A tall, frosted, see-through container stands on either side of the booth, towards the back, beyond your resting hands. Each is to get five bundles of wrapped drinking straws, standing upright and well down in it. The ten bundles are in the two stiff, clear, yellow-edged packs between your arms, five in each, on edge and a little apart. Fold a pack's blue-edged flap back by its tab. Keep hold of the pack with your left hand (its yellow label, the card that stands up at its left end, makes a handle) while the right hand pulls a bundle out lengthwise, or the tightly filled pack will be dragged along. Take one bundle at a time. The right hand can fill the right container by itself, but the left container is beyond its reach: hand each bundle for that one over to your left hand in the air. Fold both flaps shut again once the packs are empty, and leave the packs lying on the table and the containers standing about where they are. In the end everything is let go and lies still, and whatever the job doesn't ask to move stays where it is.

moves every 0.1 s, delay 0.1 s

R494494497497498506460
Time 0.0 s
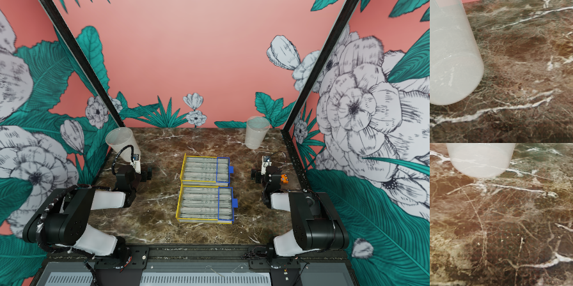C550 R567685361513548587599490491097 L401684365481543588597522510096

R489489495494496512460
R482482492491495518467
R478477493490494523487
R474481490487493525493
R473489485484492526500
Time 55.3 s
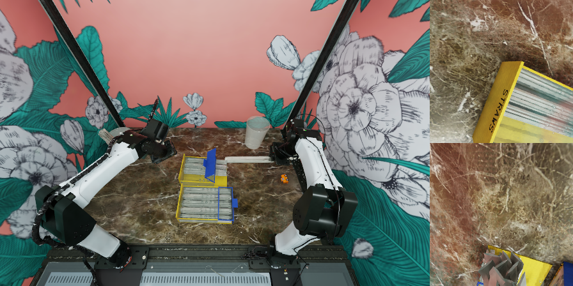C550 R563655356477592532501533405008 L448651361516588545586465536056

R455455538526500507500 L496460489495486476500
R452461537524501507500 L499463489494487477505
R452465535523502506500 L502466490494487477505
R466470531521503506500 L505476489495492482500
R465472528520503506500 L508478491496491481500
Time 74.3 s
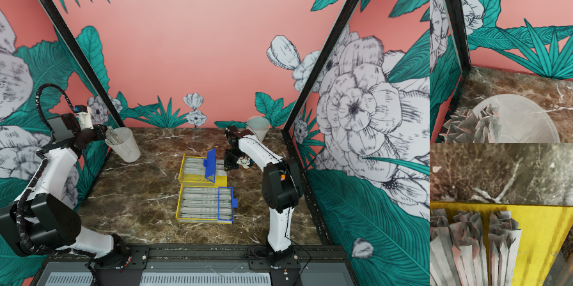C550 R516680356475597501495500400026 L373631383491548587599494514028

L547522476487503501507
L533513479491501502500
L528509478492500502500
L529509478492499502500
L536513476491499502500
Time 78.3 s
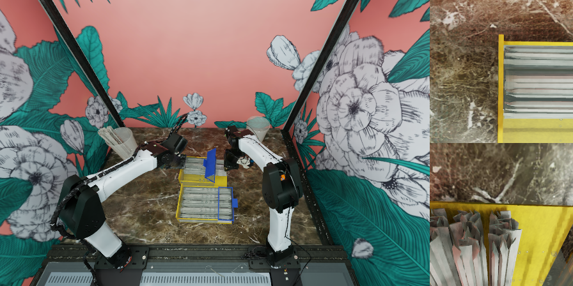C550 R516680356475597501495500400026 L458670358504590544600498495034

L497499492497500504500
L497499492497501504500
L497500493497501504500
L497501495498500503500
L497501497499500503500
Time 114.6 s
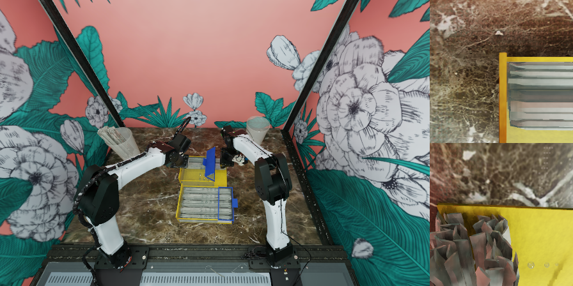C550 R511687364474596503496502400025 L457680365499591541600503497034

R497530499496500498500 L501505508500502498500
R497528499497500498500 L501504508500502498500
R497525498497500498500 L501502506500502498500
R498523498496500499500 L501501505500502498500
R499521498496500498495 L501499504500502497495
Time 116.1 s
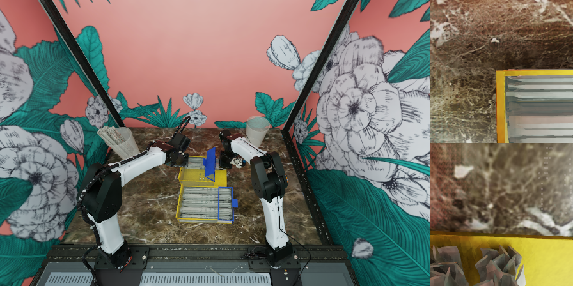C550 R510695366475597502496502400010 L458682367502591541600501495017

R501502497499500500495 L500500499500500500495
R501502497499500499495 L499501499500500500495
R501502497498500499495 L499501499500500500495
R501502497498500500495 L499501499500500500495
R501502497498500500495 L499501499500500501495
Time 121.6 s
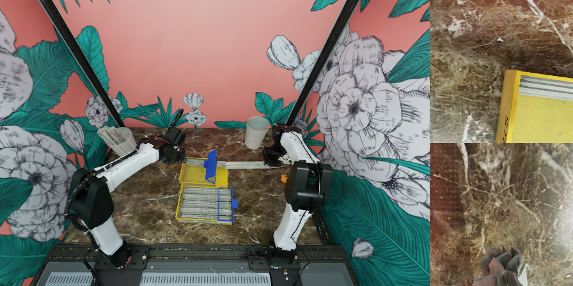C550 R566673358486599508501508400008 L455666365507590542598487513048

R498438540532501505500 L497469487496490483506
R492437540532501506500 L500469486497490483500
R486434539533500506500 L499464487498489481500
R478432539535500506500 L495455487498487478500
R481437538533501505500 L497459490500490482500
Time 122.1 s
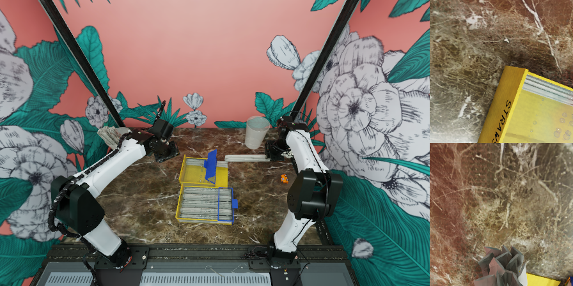C550 R564661361484596522502522403008 L450657363515591540590471533053

R476439537533501505500 L498458489500490482500
R469445536531502506500 L500462487499490481506
R460448536532502506500 L499459487498487478506
R454453534530503506500 L499456488499485477505
R453457532529504506500 L503456489500485476500
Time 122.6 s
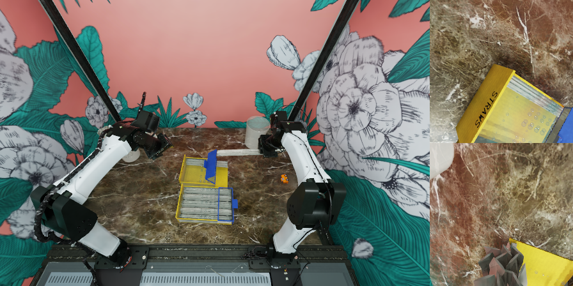C550 R553654363482592533505535406008 L446646362522588542577458548059

R455459534528505507500 L508459490500486476500
R456460534528505507500 L511462493501486475500
R455458534528505508500 L517468493500486475500
R454456533528505509500 L522473493499486476500
R452457533527506510500 L526476497500485476500
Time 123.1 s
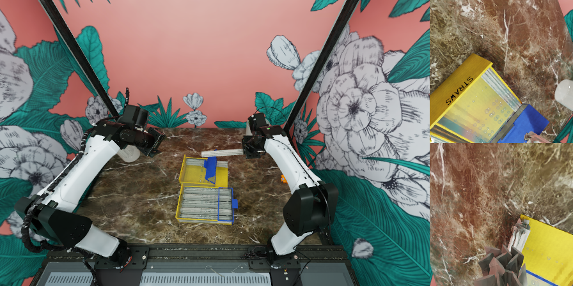C550 R535654364483590540508541409008 L446637361532583546552444565060

R452460534526506510500 L528480500501484476500
R465462533524506510500 L525483499502490481500
R467462533523506511500 L525487499502491483500
R468463533522505511500 L523487501502491484500
R466463533521505511500 L524489500501492484500
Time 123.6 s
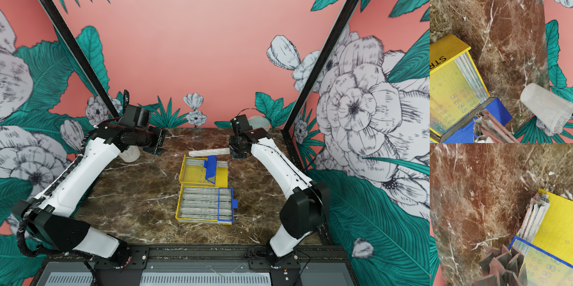C550 R521653365485587547508549413008 L453634362538577551524439575060

R469462531521504512500 L519489499502495487500
R472458532521504513500 L517488499503496489500
R475455534522504514500 L516489498503497490500
R474455533522504514500 L516489497504497490500
R472456532521503514500 L515490497504498491500
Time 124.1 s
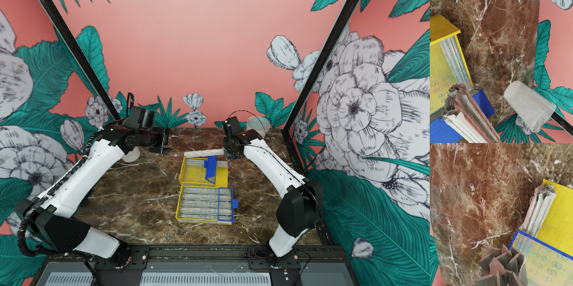C550 R516654365486586549509550414008 L456633363540575553511438578060

R473457532521503514500 L513489497504498492500
R474456532521503514500 L513487497504499492500
R475456532521503514500 L513487497504499492500
R475456531520503514500 L513488496504500492500
R477455531520503515500 L512489496504501494500
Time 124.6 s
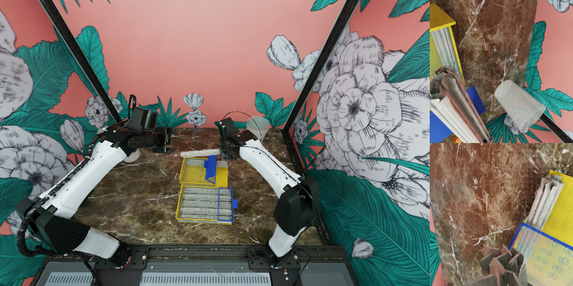C550 R511654366487585550509552415008 L459633364541573556502438579060

R480456531520503515500 L510490495504502495500
R482456530519503515500 L509489495505503496500
R483456530519502514500 L508489495505503496500
R483457529519502514500 L508490494505504496500
R483457529519502514500 L508490494505504497500
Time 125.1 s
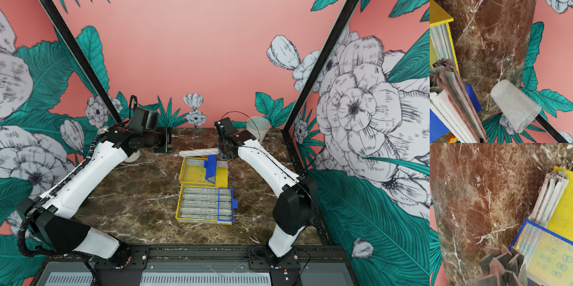C550 R510653367486585552508553416008 L459633364541572556500438579060

R484460528518502514500 L508489495504504497500
R486464524516501512500 L506491497503503498500
R488469520514501510500 L504497499
R490474516512500508500 L503500499
R492478512510499507500 L502501499
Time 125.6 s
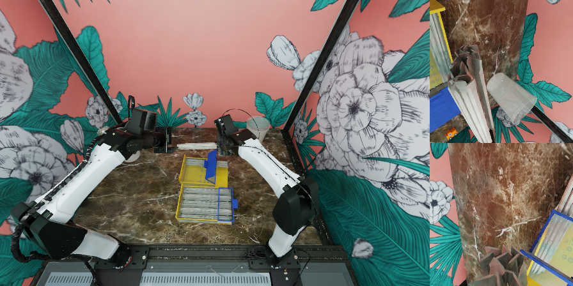C550 R508648371482579559502561421008 L461630363544568558500435576060

R494481509508499505500
R495487506505499504500 L500502500
R497495504503499502500 L499502500
R498500503
hold
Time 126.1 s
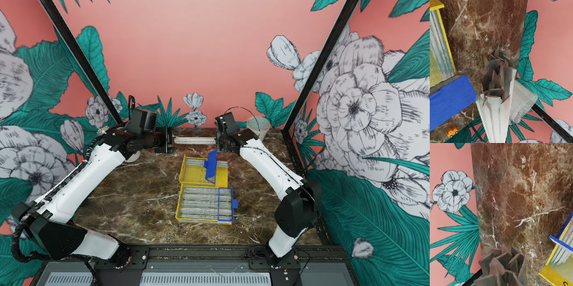C550 R506643374478573565500567425008 L461630363544568558501435576060

R500503500
R501504499
R501504499
R501504499
R501504499
R501504499
R501504499
R501504499
R501504499 L500512505499499501500
R501503499 L500520510498498502500
R501504499 L501524513498498502500
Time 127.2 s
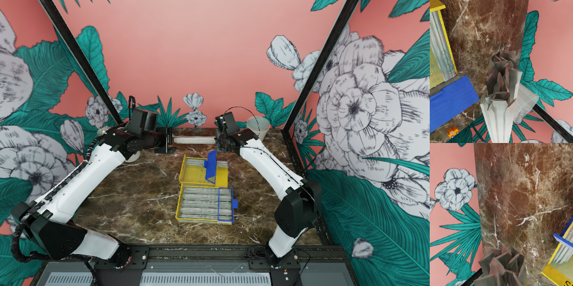C550 R506642374477572565500567426008 L461632363544570557501436577060

R501503499 L501517514
R501503499 L501514516501498500495
R501502499 L501511517503498500495
R501502499 L500511518503498500494
R500502499 L499511518502498500494
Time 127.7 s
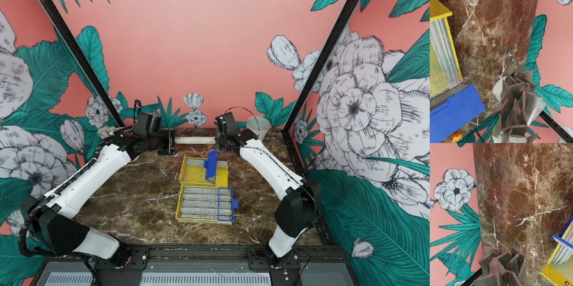C550 R506643374477573565500567425008 L462637365544570556502437577055

L498509516502498500494
L498508514502499500494
L499509513502499500494
L499510514501499500494
L499510513501499501494
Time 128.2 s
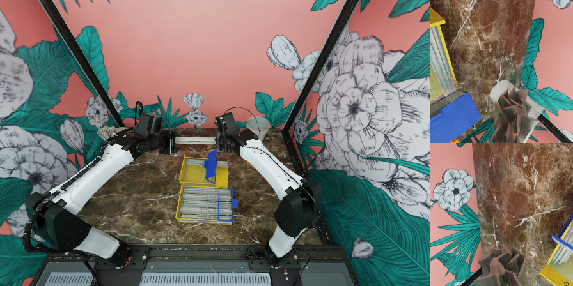C550 R506643374477573565500567425008 L462639368543569558501436577045

L499508511501499501494
L500505509501499500494
L499504508501499500494
L499504507500499500494
L499505507500499500494
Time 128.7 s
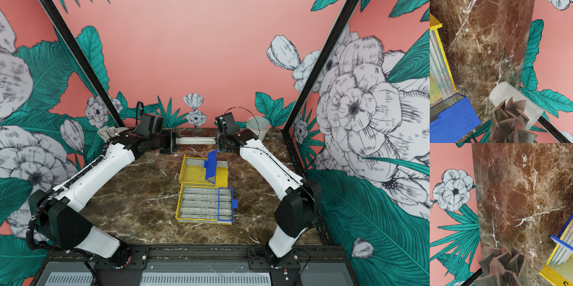C550 R506643374478573565500566425008 L462641370543569558501435576033

L499505506500499500494
L500502504501499500494
L500500502501500500494
L500499501500500500494
L500500500500500500494
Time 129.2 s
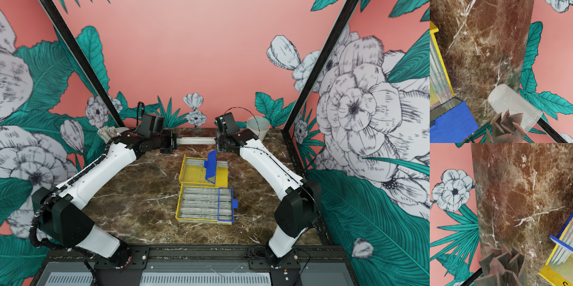C550 R506643374478573564500566425008 L462642371543569559500435576023

L500500499499500500494
L499500499499500500494
L499500499499500500494
R500499502 L499500499499500500494
R500499502 L499500499499500501495
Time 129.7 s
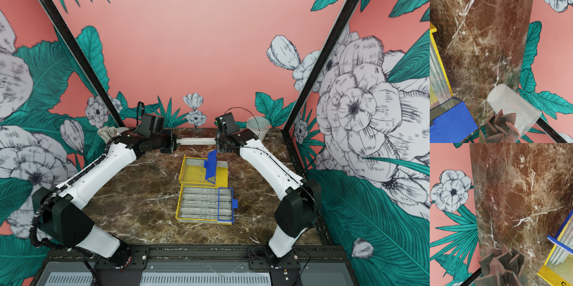C550 R506643373478574564501566425007 L462642371543569559500435576014

R500499502 L499500499499500501495
R499499502 L499500499499500501495
R499499502 L499500499499500500495
R499499502 L499500499499500500495
R499499502 L499500499499500500495
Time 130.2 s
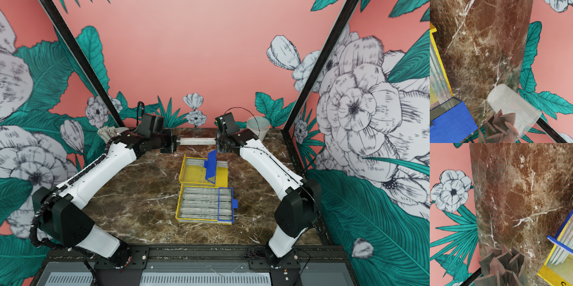C550 R506643373478574564501566425007 L462642371543569559500435576007

R499499501 L500500499500500500495
R500499501 L500501499500500500495
R500499502 L500501499500500500507
R500499502
hold
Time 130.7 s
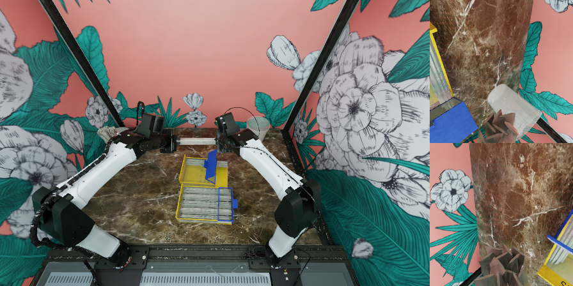C550 R506643373478574564501566425007 L462641371543569559500435576007

hold
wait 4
R500499501500500500532
R500499501500500500532
R501500500500500499520
R502503498 L501496501
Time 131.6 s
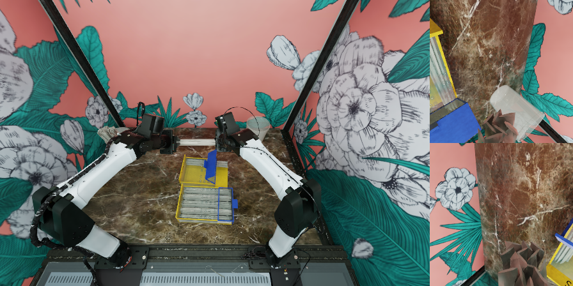C550 R505642374477572566500567426039 L462643371542570557501436577007

R502503497 L501496501
R502503497 L501496501
R501503497 L501496501
R508501493497500499500 L487493500502500500500
R515498488497500498500 L474491498502500501500
R520494484496500499500 L463482499505501505500
R523489480496499499500 L461472498507503508500
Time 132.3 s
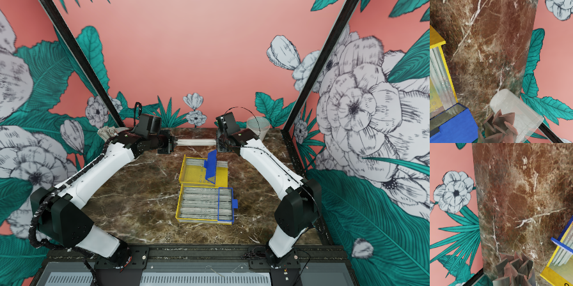C550 R508643374479574564500566425039 L454642372540570559500436577007

R523485477496498500500 L465467498508505510500
R519496480492498501500 L468461501509507515500
R515509485486497502500 L469456504511507520500
R508513488487497502500 L479466502509506516500
R504517492485497503500 L479470501508505518500
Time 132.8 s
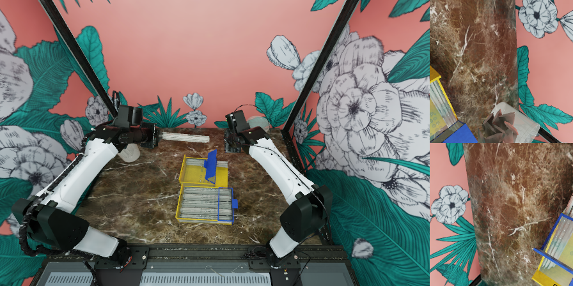C550 R517642370481578559497560420039 L442629374532569565515428568007

R501521492484498503500 L475473501507505520500
R500519494486498503500 L477472503507504517500
R503522493484499503500 L475469506508504519500
R503522493483499504500 L474472506507504521500
R502516493485499504500 L478478505506503518500
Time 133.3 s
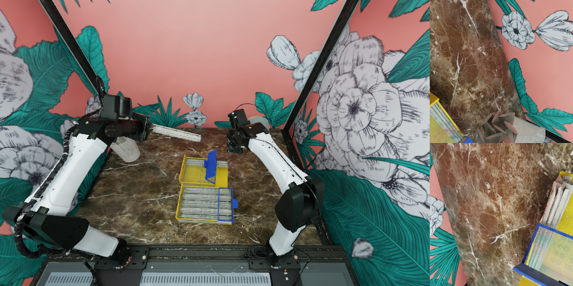C550 R519650371480586546497547412039 L434618374522567571533427560007

R502520493484499504500 L474476506507503520500
R502523491482498504500 L471474506507504521500
R501518491485498503500 L476476506507503518500
R502523490483498503500 L474473507508504520500
R501525489481499504500 L472474508508504522500
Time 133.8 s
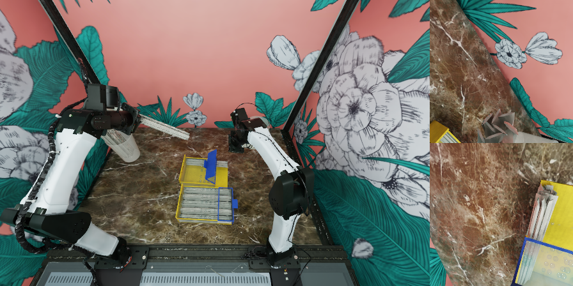C550 R521658372480592533495533406039 L425609376512563576550430551007

R500519490485499504500 L477477507507503518500
R499525490483499504500 L474474509509503519500
R497529487481499503500 L473474511510504521500
R496523489484499503500 L477476511509503517500
R491527487484499503500 L473473512510503519500
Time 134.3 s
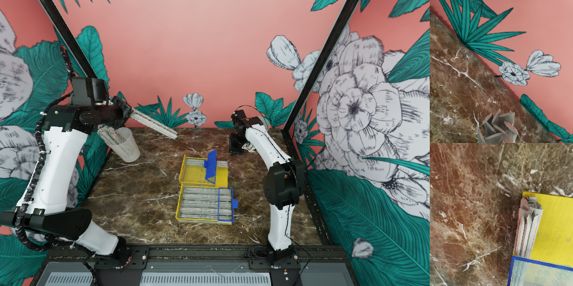C550 R522667373478596519493518402039 L416600378503557582566437542007

R487528484483499504500 L472470514512504521500
R485527488486500504500 L467470517514506524500
R486527491487501503500 L465471519515507526500
R488522489489501502500 L465466518516508527500
R488515490491500503500 L467462516517508527500
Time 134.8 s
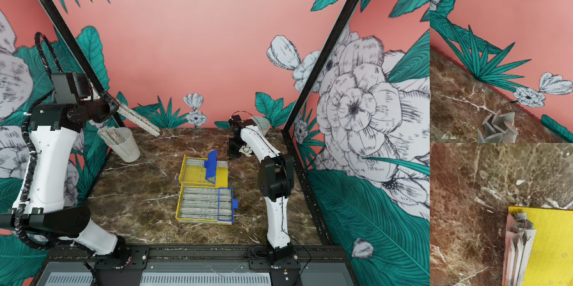C550 R520677373478597508493507401039 L404594381495549587580450533007

R490507489492500503500 L466467517516509527500
R491502490494500503500 L466472519515509526500
R492500490494500503500 L475479518512508521500
R493501488494500503500 L480484515509507517500
R493501488494500503500 L484489514507506513500
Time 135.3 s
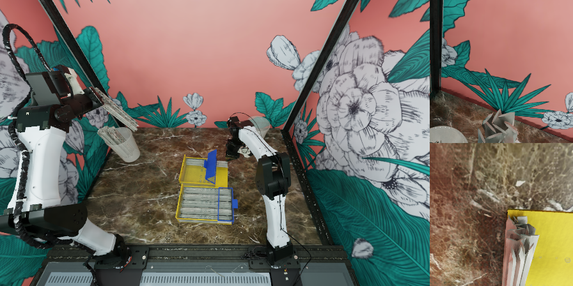C550 R519680373478597507493505400039 L389587385489535593594472522007

R494502488494500503500 L483496514505504510500
R495502489494500502500 L483500514503503509500
R497502491495500501500 L487500513503503507500
R498502494497500500500 L490498512503503506500
R499501497 L491496510504503505500
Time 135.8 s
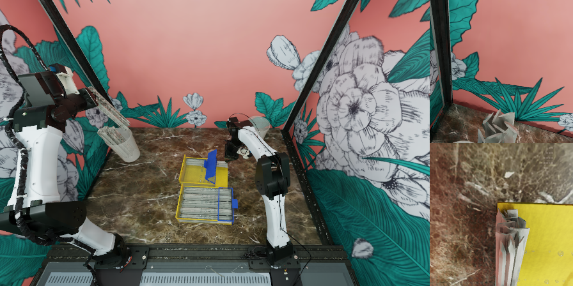C550 R517680371475597502493500400039 L383589387488534593596481519007

L491495510504502505500
L490496510504502505500
L490497510504502505500
L493497510503502504500
L496496510503502503500
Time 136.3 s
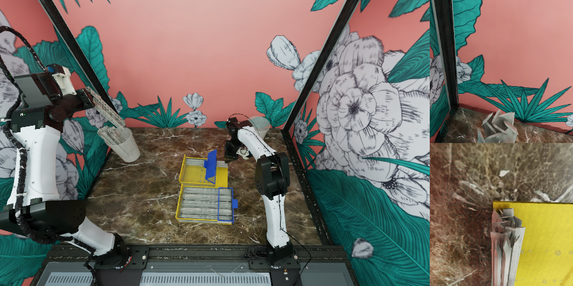C550 R517680370475597502493500400039 L380589387488534593597484518007

L499495509504502502500
L499493508504501502500
L499491507504501502500
L499492507504501502500
L499492506504501501500
